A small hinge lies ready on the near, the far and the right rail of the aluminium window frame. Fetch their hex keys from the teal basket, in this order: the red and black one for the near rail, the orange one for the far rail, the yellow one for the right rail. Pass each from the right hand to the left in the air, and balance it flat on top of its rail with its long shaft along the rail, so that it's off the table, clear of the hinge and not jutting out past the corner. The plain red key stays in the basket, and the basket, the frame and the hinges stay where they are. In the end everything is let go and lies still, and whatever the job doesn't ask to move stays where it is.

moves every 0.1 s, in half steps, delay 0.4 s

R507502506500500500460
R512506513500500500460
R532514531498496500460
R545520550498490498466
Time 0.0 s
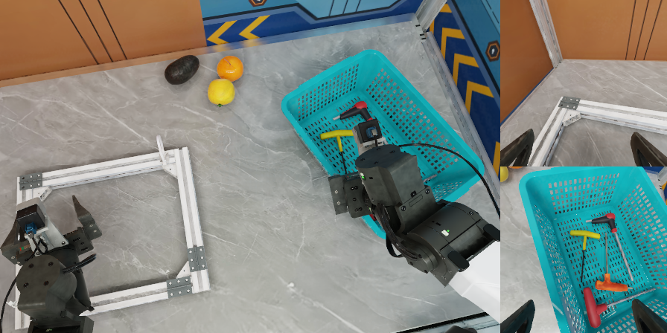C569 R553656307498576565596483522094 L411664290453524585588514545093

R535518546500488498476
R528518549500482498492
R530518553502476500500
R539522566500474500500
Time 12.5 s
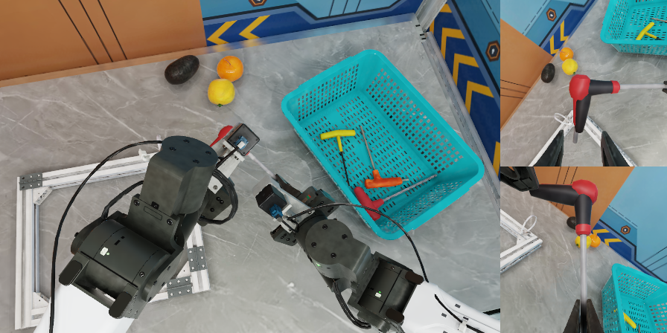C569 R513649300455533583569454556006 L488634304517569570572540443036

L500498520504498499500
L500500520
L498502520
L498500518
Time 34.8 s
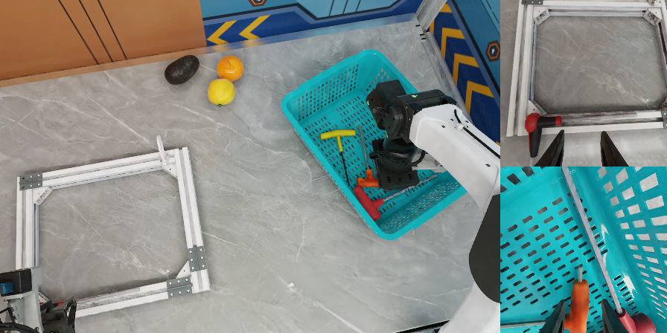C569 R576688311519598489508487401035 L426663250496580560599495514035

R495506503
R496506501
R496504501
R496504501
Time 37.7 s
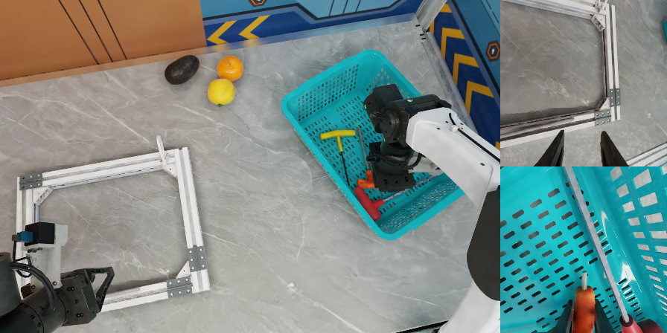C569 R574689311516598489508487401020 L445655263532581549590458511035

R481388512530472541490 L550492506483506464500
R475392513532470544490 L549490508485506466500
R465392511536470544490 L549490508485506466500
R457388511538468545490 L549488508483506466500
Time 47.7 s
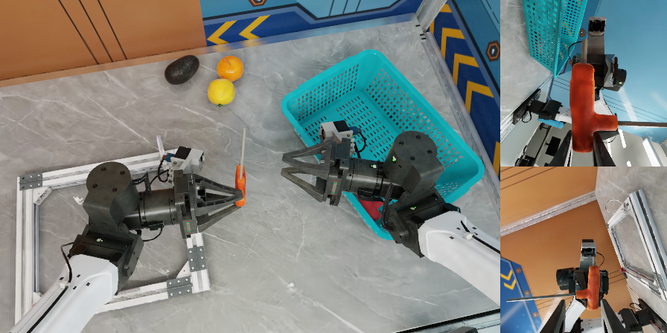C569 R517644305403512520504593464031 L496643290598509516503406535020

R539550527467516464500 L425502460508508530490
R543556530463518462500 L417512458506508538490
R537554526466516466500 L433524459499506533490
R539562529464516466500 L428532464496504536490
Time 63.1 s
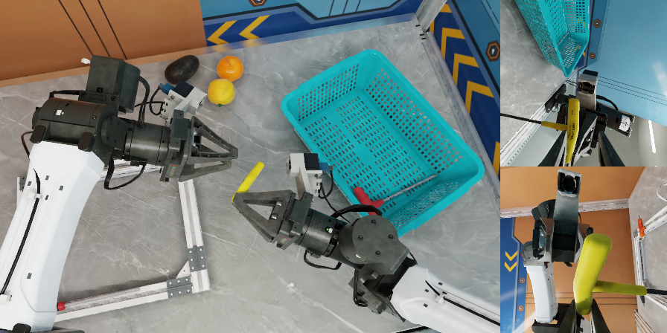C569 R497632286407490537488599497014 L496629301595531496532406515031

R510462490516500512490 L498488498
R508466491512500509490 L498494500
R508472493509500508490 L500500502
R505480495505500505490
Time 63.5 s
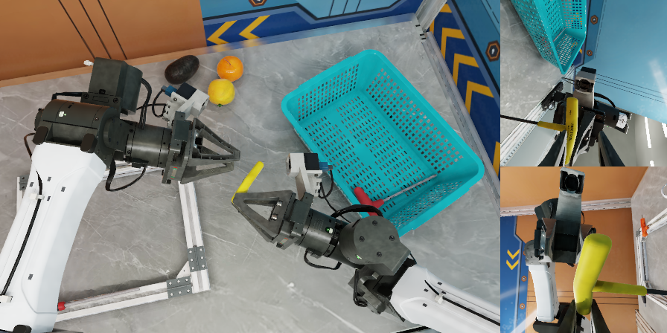C569 R497630286407488536486599499014 L497627300596529495529406515031

R502490498 L500504502
L500504502
R500504502
R500504502
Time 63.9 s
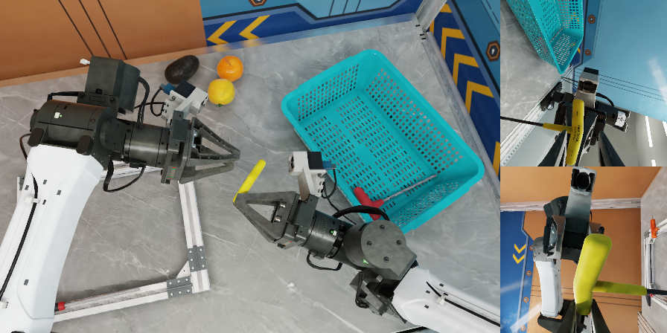C569 R498626285408482535482598504014 L497626300596528495529405514031

R500504502
R500504502
R500504502
R500504502
R500504502
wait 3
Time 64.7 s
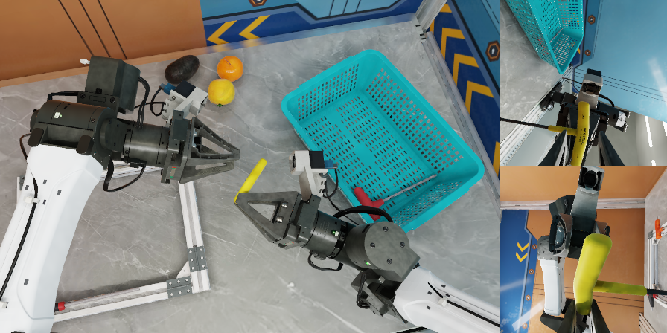C569 R498626285408481535482598505014 L497626300596528495529405514031

hold
hold
hold
L514508501500502500500
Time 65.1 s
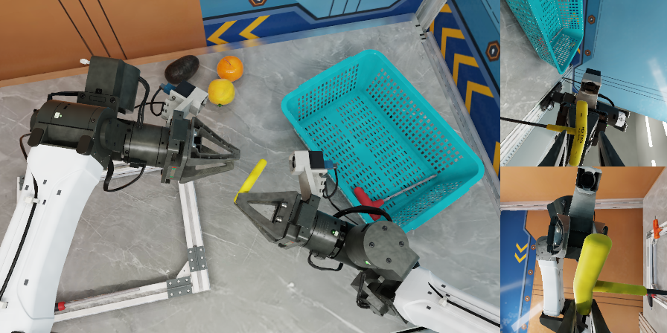C569 R498626285408482535483598504014 L497626300596528495529405514031

L527512500500502498500
L537514500
L539508498501502496500
L535492501507502495500
L526482503509500494500
L522482503509500494500
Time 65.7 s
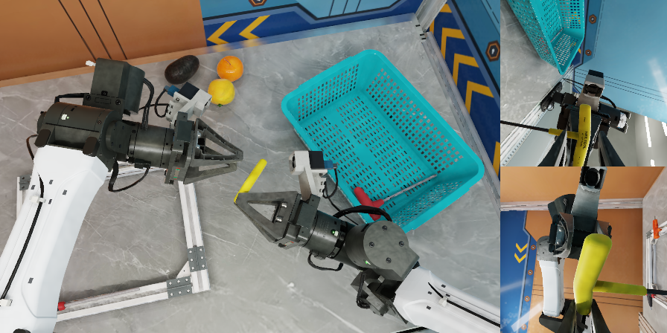C569 R498626285408482535483598504014 L500630299596528493529406517031

L520484500507500495500
L520486500507502495500
L523486497507502497500
L526488493505502497500
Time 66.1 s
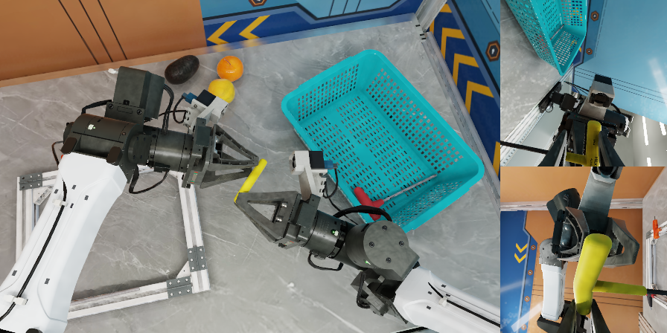C569 R498626285408482535483598504014 L504632300596527493528405517031

L522490492
L513486497
L504484501506500499500
L502484500506500499500
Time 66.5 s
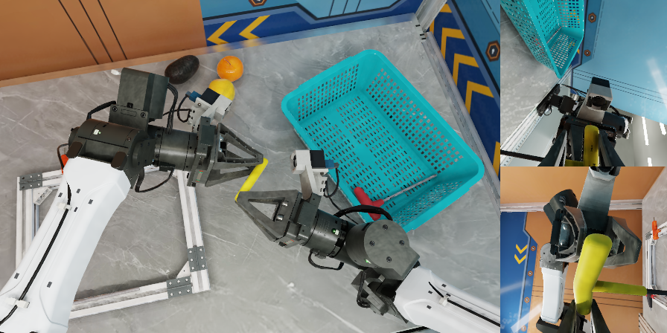C569 R498627286408483536483598504014 L507632300596526493527405516031

L500484500506500499500
L500484500506500499500
L500484500506500499500
L500486500506500499468
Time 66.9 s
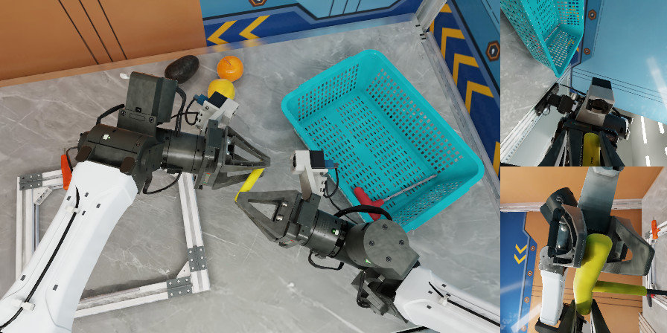C569 R498627285408483536483598504014 L508632299596525492526405517031

L500486500506500499468
R502492500 L500496502504500501487
R502496502 L500500502502500500487
R502496502 L500500502502500500487
hold
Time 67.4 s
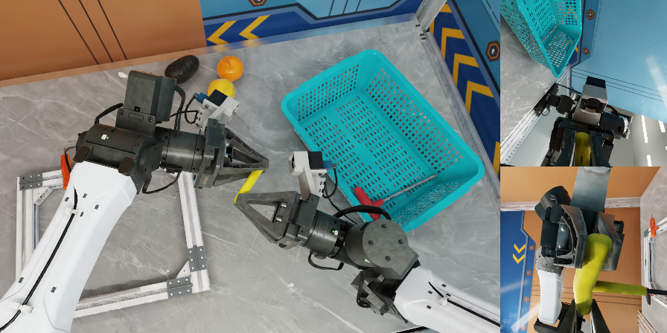C569 R498627285408483534483599503014 L508631299596525493526405515014

hold
hold
hold
R502498502500502500518
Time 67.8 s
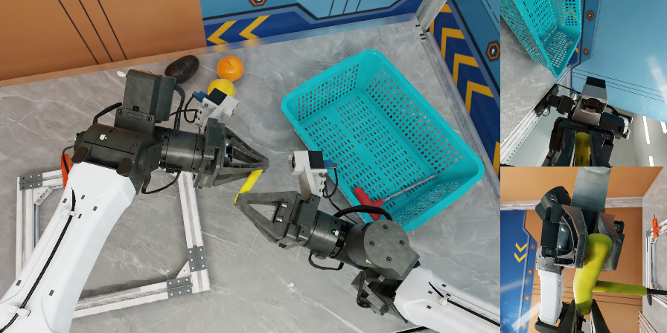C569 R498626285408483534483598504014 L508630299596526493526405514014

R502500502500500500518
R502500502500500500515
R498504500
R497506497
R497506497
R500508498
R502508498
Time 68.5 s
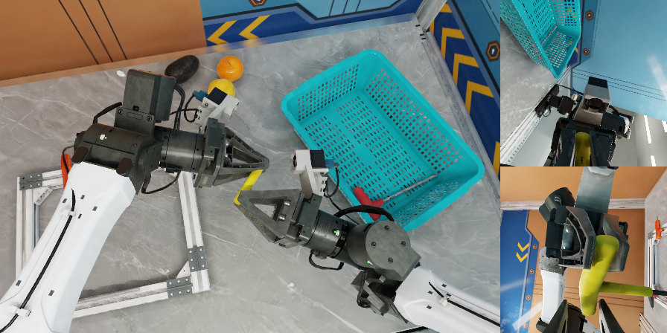C569 R498625285408481535482598505030 L508630299596526493526404513014

R521512490 L498502502
R538516484 L496502501
R564522495497506497500 L486508499502502500490
R578526510497510497500 L476516497508504502490
R555526512495508497500 L476518497505504503490
R546526526495510497500 L474530497511506506490
R545522540495514497500 L475542495514510509490
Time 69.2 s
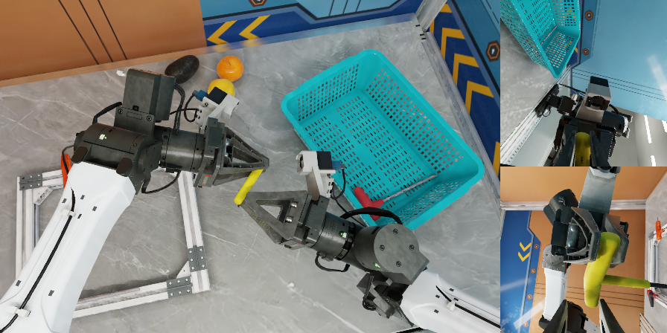C569 R504625284409480536481598507030 L508630299596526493526404512014

R549522547495518497500 L475550493516512510490
R542522542495516497500 L473560492521514515490
R531522529493510496500 L471564490529516518490
R517522514493506496500 L474564488537520520490
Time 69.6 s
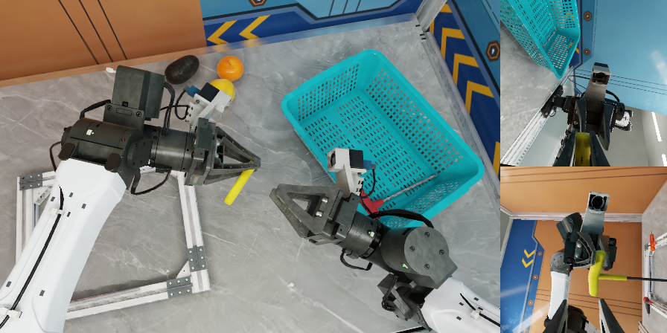C569 R513625290413479544481598509030 L504629299596528493528404502014

R509522506493502496500 L474566486541520521490
R500522498492498498500 L474568486543520521490
R500522498493498496500 L472570486542520523490
R500522498493498496500 L471568484542518525490
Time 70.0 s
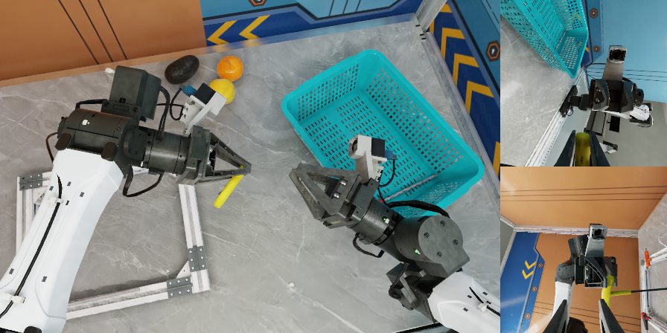C569 R520625296417479552482598511030 L501635298593535492534407483014

R500522498495498497500 L470558486546518524490
R500522498495498497500 L468548485548520524490
R500518498495498497500 L470540488552520525490
R498512500 L468540489551520527490
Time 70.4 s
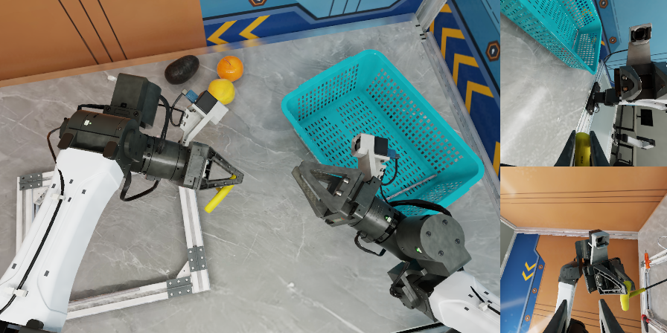C569 R520625296417479552482598511030 L497644297588547493540417461014

R498508500 L468548487549520531490
R500506502 L468552489546522534490
R500506502 L468556489544524536490
R500504502 L465558491541524537490
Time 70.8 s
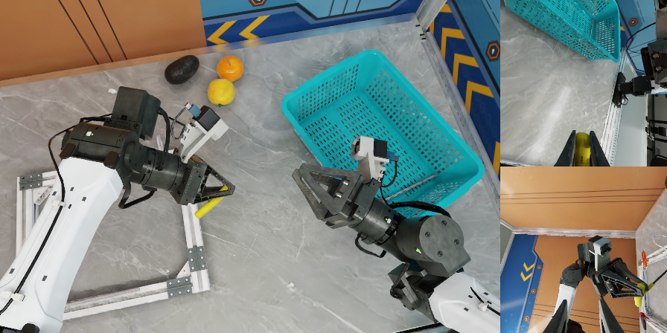C569 R520627296417481552483598509030 L493652296581558496545434440013

R498504502 L466560487539526539490
L468562485536528540490
L471562484536530540490
L480542488526522530490
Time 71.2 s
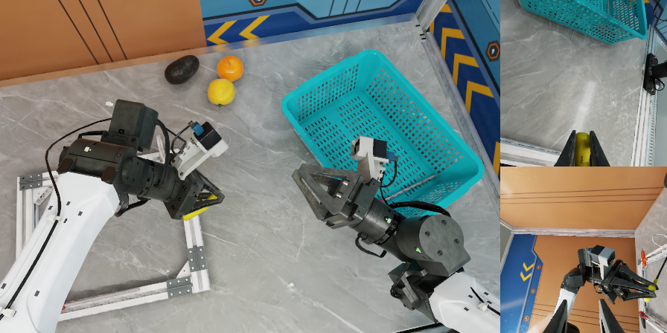C569 R520627296417482552483598508030 L488660295571571502547455424013

L482538490523520525490
L485534495524518523490
L484538488522518523490
L490528488515514517490
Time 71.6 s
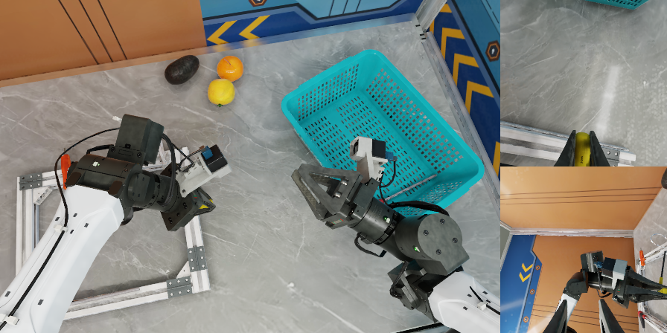C569 R520628296417482552484598507030 L484669292557582506542477413013

L491522492514512513490
L493518492512510511490
L494520489508510510490
L497520487508508510490
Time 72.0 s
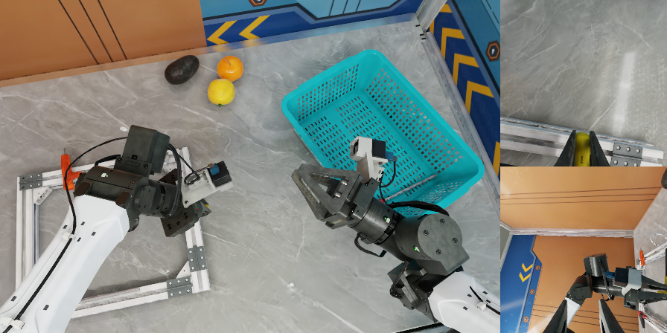C569 R520628296417482552484598507030 L482674292550586510538488408013

L499520487507508508490
L499520485505506507490
L499516487503506505490
L499510487503504505490
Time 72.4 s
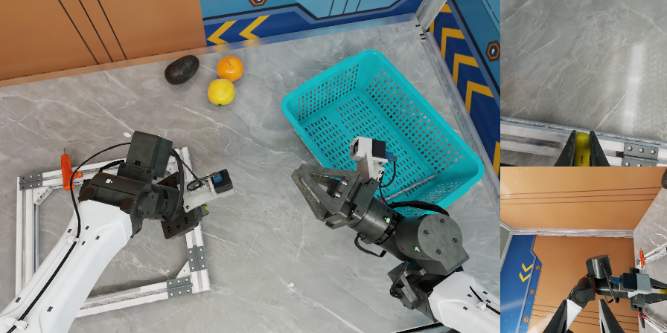C569 R520628296417482552484598507030 L481677293546588513534496406013

L501508488
L501506486
L501502486
L499504484
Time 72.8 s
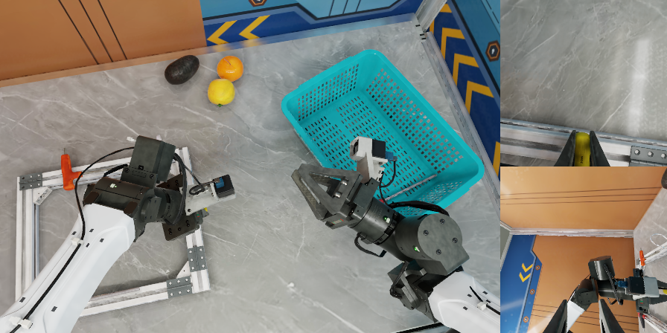C569 R520628296417482552484598507030 L481679293545588515532500405013

L499504484
L501502486
L502500492
L501500494
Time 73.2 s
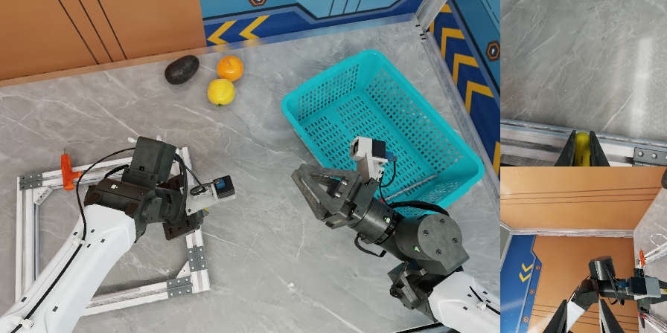C569 R520628296417482552484598507030 L480680293544589515531501405013

L499502496
L499502496
hold
hold
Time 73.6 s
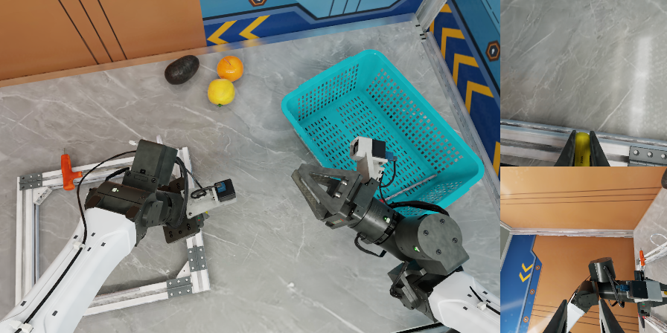C569 R520628296417482552484598507030 L481680292544589515530501405013

L502504498
L504510501
L506514501498498500490
L506518501
L507522504
L505522505
L505522505
